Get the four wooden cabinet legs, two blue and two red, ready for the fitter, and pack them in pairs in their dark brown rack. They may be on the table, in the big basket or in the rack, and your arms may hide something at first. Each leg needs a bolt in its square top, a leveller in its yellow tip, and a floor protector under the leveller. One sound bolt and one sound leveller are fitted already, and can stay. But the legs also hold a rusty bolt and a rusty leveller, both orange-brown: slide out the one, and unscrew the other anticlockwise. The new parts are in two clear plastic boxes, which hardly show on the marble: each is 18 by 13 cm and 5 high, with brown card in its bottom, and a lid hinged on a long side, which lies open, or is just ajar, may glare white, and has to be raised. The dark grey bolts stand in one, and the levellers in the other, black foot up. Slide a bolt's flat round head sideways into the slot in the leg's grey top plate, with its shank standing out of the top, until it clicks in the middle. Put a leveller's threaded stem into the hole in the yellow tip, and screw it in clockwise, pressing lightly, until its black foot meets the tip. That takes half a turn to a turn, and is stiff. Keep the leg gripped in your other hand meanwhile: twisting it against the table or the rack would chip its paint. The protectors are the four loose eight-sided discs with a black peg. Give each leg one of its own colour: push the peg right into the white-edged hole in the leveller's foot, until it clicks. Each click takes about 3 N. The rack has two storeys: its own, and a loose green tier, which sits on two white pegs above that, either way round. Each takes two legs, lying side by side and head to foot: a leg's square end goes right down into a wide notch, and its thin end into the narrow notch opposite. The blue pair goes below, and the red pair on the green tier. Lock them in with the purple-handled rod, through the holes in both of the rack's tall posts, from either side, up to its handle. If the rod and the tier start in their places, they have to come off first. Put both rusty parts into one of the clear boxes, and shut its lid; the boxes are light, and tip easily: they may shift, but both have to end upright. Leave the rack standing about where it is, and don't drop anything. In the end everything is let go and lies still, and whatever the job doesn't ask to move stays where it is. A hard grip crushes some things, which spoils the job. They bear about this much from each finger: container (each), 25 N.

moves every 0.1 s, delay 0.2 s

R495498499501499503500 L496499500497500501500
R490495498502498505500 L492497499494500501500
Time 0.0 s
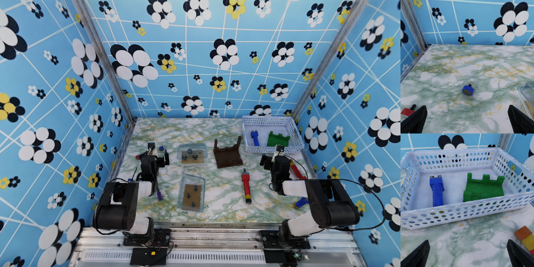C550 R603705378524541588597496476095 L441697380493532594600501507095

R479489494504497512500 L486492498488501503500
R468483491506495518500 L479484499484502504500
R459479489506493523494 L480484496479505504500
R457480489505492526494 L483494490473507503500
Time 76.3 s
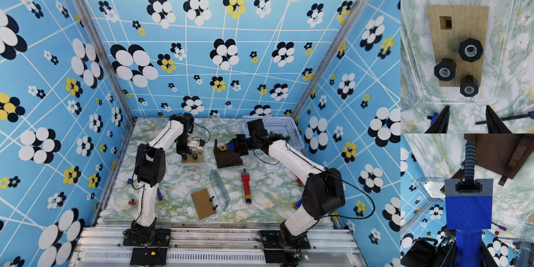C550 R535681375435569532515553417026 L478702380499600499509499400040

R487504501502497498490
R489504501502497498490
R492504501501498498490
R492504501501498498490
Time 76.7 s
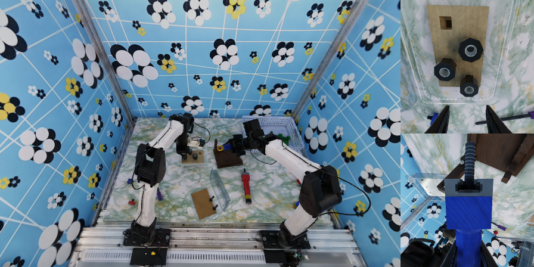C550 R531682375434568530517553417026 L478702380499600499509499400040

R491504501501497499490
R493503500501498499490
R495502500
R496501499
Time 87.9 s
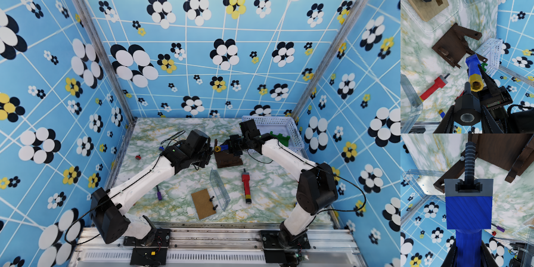C550 R529684376434569529520554418026 L512663358550566556520428566028

L501502501
L500503500
L500503500
L500503500
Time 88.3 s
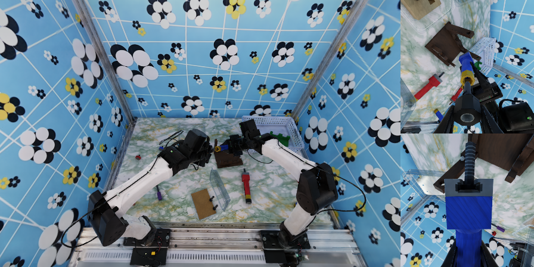C550 R529684376434569529520554418026 L513662358551564557519427565028

L500503500
L500503500
L500503500
L500502500
L500502500
L500502500
L500502500
L500502500
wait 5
L501501500
L502501501
L505501502
L507501503499500500490
L507498503
L507494503
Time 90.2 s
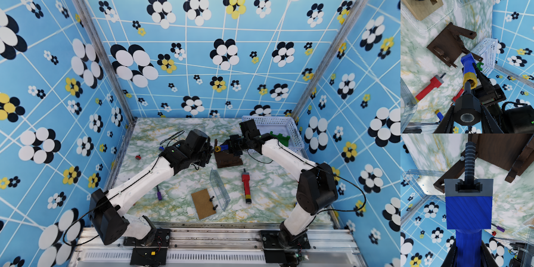C550 R529684376434569529520554418026 L513664359550566556520428567028

L505489502
L505488502
L504489502
L504489502
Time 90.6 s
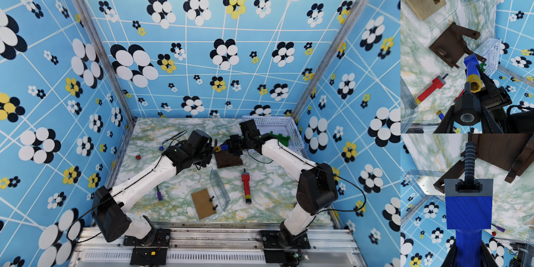C550 R529684376434569530520554418026 L514666359549567555521429567028

L504489502
L504489502
L503490502
L501494501
L500497501
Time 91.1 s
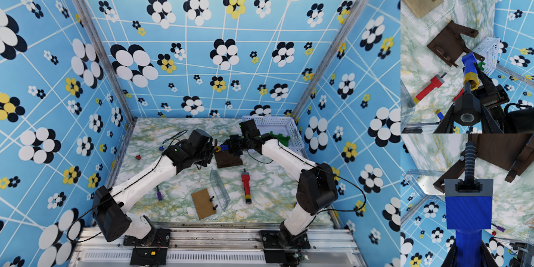C550 R529684376434569529520554418026 L515664359550566556520428567028

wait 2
L500499501500500500490
L500500501
L501501502
L502503502
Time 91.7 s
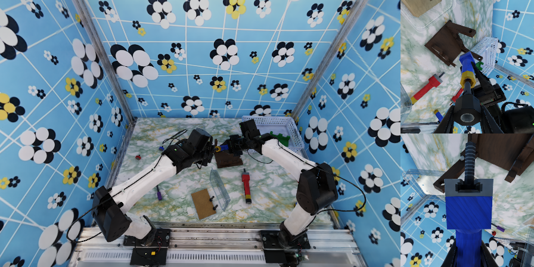C550 R529684376434569529520554418026 L515663359550565556519428566028

L504505505
L506506507
L508508509
L510508511
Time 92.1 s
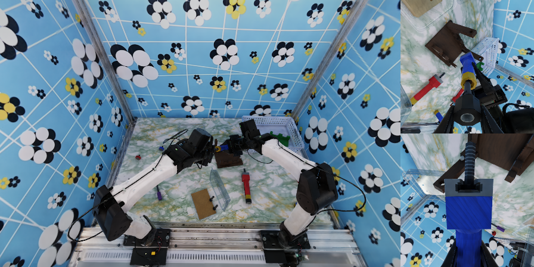C550 R529684376434569529520554418026 L516665360550566556520429567028

L508508509
L507507508
L506505507
L506506507
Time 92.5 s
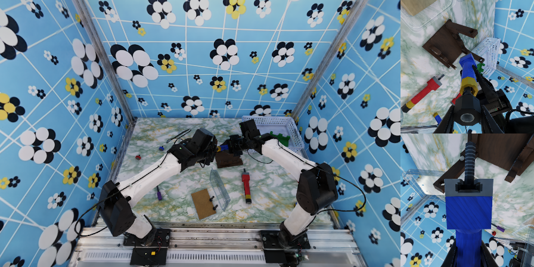C550 R529684376434569529520554418026 L518667363550566556520429567028

L506507507
L504506506
L503506505
L504507506
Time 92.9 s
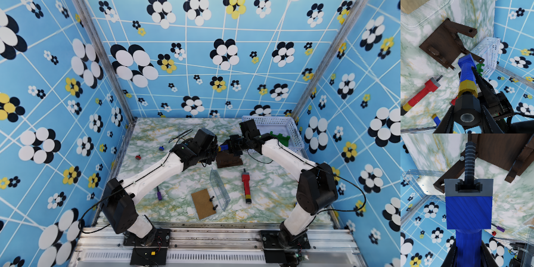C550 R529684376434569530520554418026 L520669364550566556520428567028

R499499499 L504507506
R498499498 L504506505
R497498497 L503506504
R497498497 L502506504
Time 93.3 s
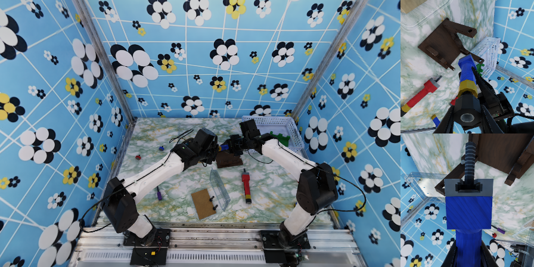C550 R530684376435570531519554418026 L520669365550566556520428566028

R497498497 L502506504510514513490
R497498497 L502505504521529526490
R497498497 L502505504531541536490
R496499496 L501505503536547542490
R496499496 L501505502539551545490
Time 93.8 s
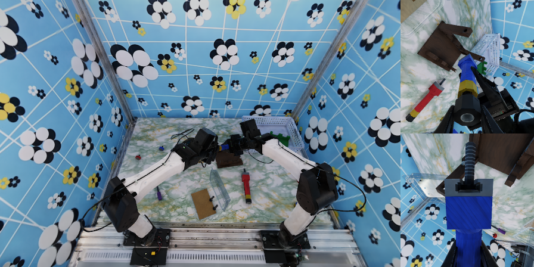C550 R530684377435569531519554418026 L521669365550566556542425551028

R496499496 L502505503540552546490
R496499496 L502504503541553546490
R496499497 L502504503542554547490
R496499497 L502503503542554547490
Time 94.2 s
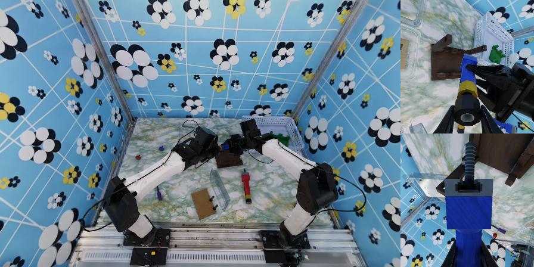C550 R530684377435569531519554418026 L520669365550567555585448487028

R497499497 L503503502542555546490
R497500497 L503503502542555546490
R497500497 L503503502542555546490
R497500498 L504502502542555546490
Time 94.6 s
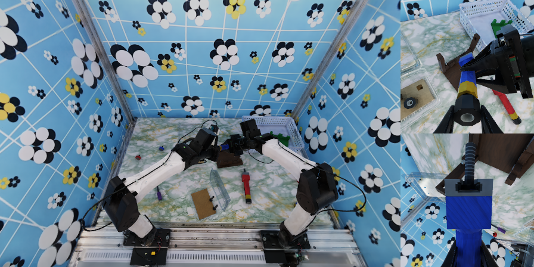C550 R530684377434569530519554418026 L520670365548568555579493439028

R498500498 L504502501541555546490
R498500498 L504502501541555545490
R498500499 L504503501541555546490
L504503501541555545490
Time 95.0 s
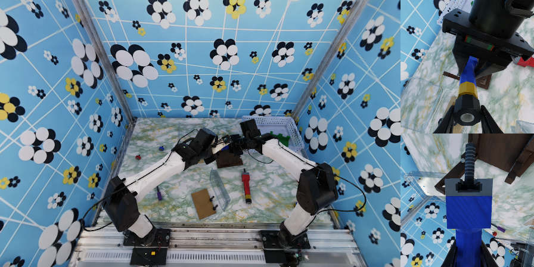C550 R529684376434569530519554418026 L520670365547568556531547417028

L505503501541556545490
L505503500541556545490
L504503500540555545490
L504503500529541533490
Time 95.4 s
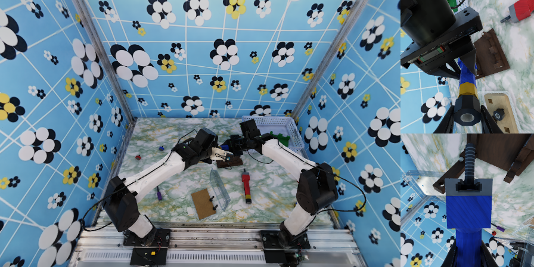C550 R529684376434569529519553418026 L520670365547568557465573442028

L504504500518527520490
L504504500509515510490
R501499502 L504504500504509504490
R501499502 L504504500502506502490
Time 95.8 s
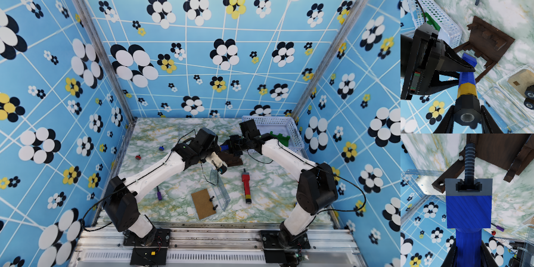C550 R529684375434569529520553418026 L520670365547567557431568476028

R501499502 L504504500501504500490
R501499502 L505504499500503499490
R501499502 L505504499
R501499502 L504504499
